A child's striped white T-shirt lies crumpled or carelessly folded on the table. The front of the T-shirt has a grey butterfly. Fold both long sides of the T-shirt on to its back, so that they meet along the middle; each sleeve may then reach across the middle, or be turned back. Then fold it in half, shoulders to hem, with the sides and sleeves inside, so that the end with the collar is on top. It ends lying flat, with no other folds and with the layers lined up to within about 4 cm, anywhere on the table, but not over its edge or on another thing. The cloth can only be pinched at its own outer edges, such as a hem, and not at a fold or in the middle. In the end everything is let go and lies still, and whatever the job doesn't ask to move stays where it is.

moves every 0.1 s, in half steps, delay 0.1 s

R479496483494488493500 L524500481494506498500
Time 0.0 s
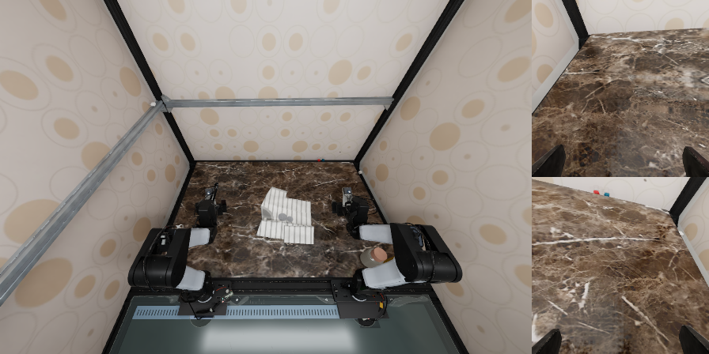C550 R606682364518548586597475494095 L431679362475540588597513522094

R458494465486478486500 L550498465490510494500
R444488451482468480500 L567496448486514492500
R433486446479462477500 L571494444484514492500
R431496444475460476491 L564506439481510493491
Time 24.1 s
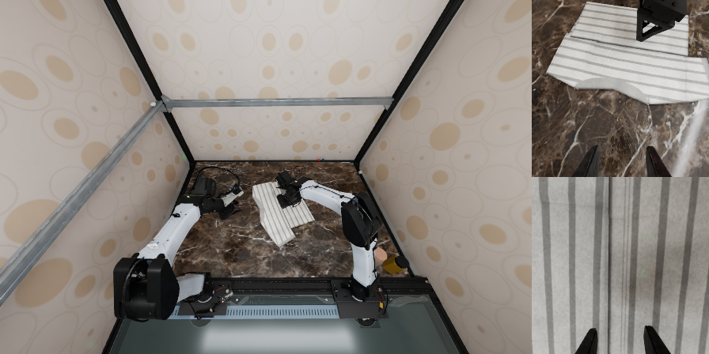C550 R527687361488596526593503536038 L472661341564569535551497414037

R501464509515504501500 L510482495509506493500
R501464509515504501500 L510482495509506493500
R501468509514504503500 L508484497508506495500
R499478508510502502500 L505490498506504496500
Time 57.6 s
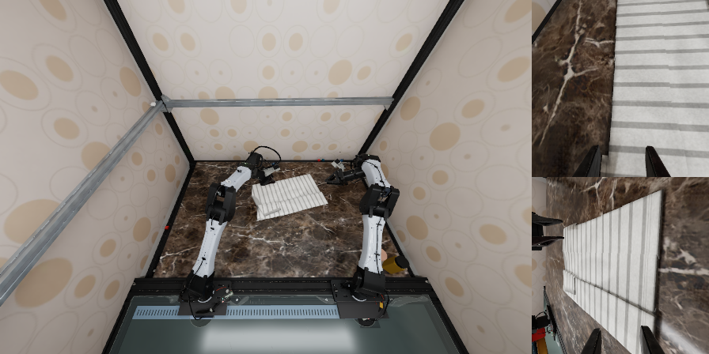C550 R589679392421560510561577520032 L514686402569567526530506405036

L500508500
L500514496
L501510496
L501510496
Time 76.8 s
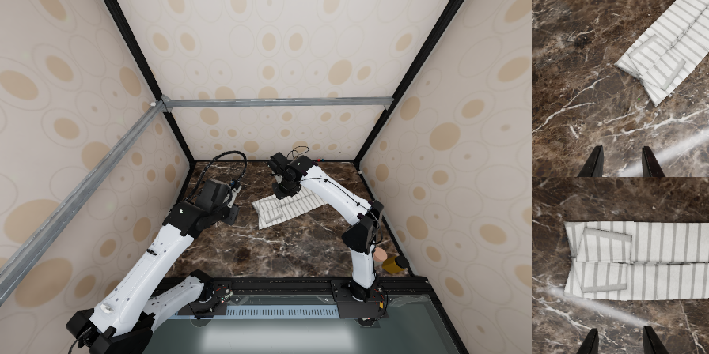C550 R520652352489596525592501538036 L471642328523581554591502458031

R498458516517506506500 L496508494494500500500
R498458516517504506500 L498508495494500500500
R498464512515504506500 L497506497
R497472507510502506500 L499506497
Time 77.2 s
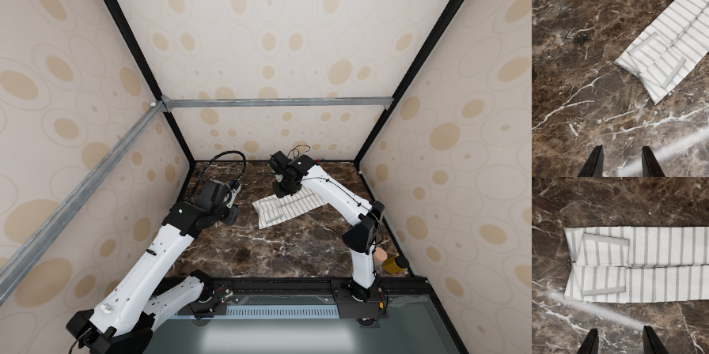C550 R520649353489595528593500537036 L470642327523582553591501459031

R496480505507502505500
R496492505
hold
R498508499
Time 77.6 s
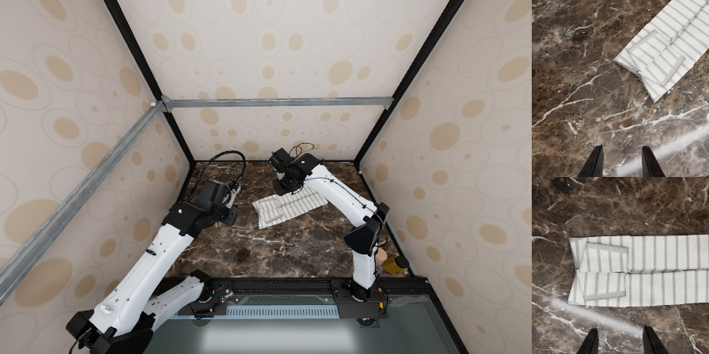C550 R520645354487593533593501536036 L470642327523582552591500459031

R500508500
R501508498
R501508498
R501508498
R501508498
R501508498
R501508498
R483532494 L492500503500496500500
R468556490 L485498505500494500500
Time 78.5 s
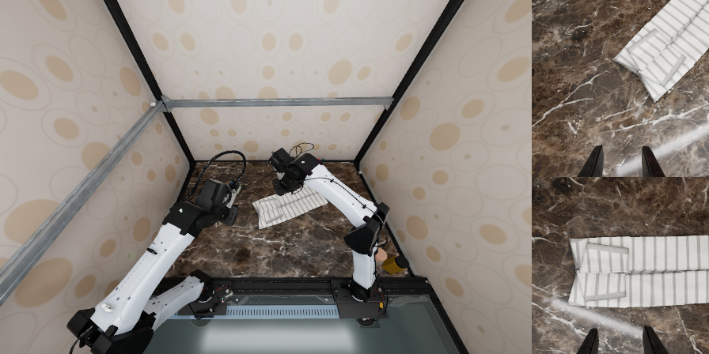C550 R520646354487593533593501536036 L470643327523583551591500459031

R454570487 L480500507500490500500
R445570492 L478498507500490500500
R442568499 L478500507500490500500
R445572505 L478500507500490500500
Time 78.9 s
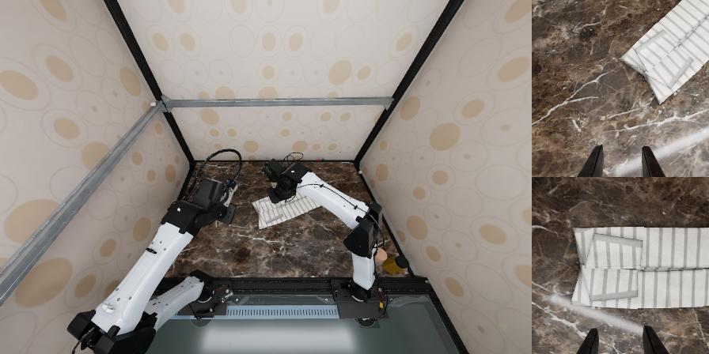C550 R515655350487594530593500538036 L467643328521583552593500463031

R444584502 L478500507500490500500
R444588502501502498500 L478498507500490500500
R449584500 L478500507500490500500
R462562505 L486498503500494500500
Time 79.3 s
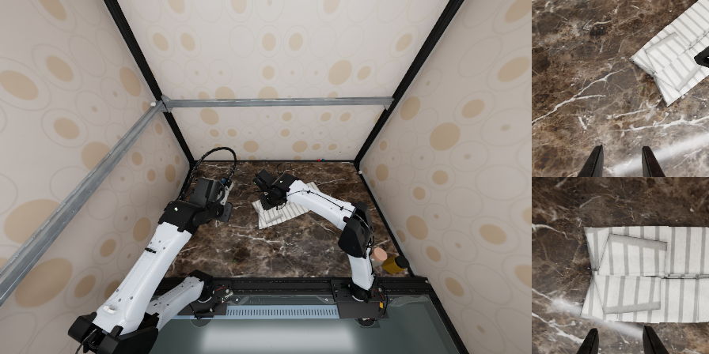C550 R505667348486594531592501538036 L463643330517583554595500469031

R473554505 L489498502500496500500
R476546506 L490498503500496500500
R478548502 L490498503
R479552498 L492498503500496500500
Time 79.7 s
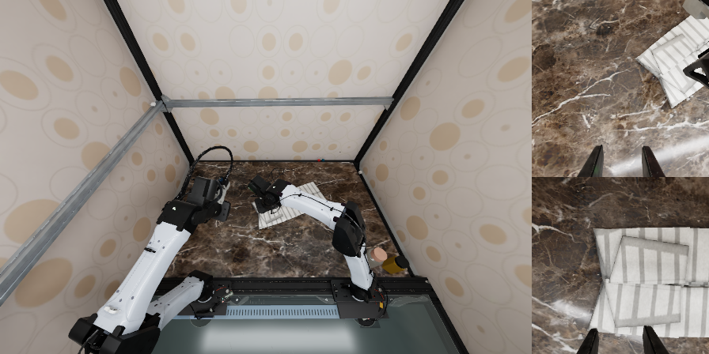C550 R500672348485594532593502538036 L461643331516583554596500472031

R485548499 L493500502
R489544500 L496498500
R490538503 L496498500502498501500
R491538501 L496498500
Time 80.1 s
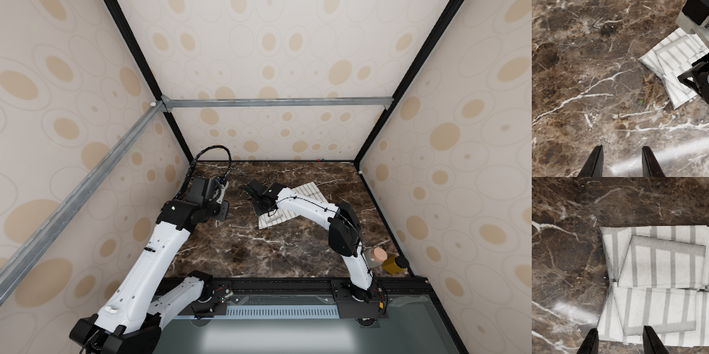C550 R498676347485594532593502538036 L460643331515583554597500474031

R491540501 L496498500
R491538501 L495498502500498500500
R497532501
R499528502
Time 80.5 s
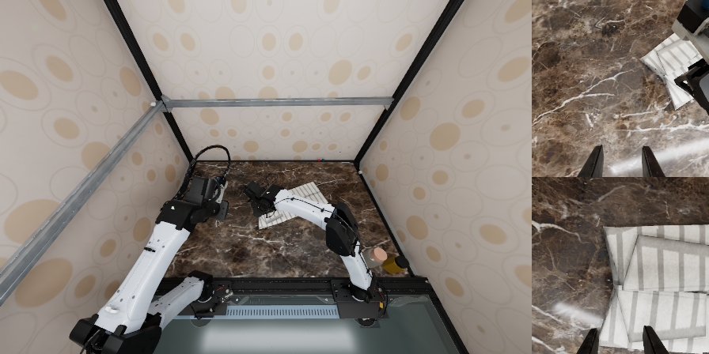C550 R496678347485594532593502538036 L459643331514583554597500475031

R501524503
R503524503
R504524501
R504524501
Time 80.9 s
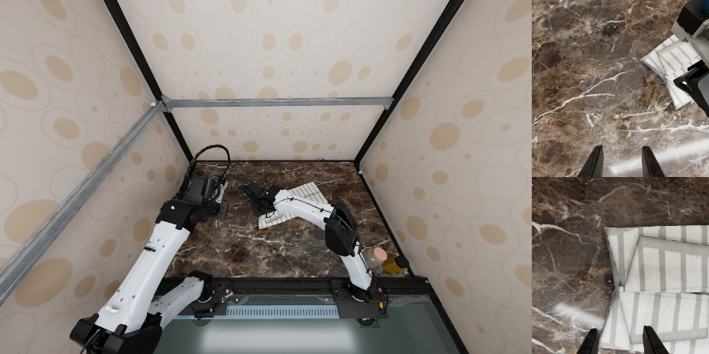C550 R496679347485593532593502537036 L459643331514583554597500475031

R504520501
R502514501
R502506501
hold
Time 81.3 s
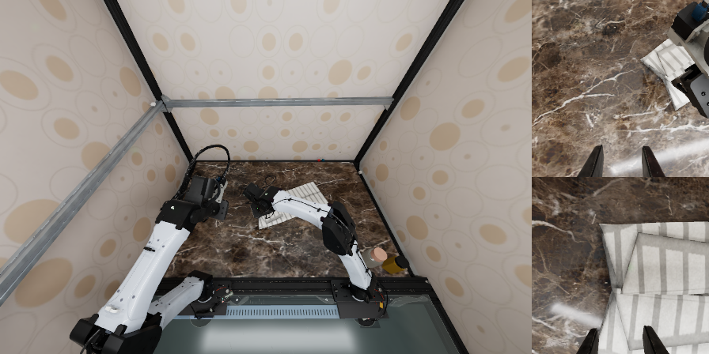C550 R496682347487594532593500537036 L459643331514583555597500475031

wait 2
R494518510
R490534520501502503500
R488544525
R489540528
R494532521
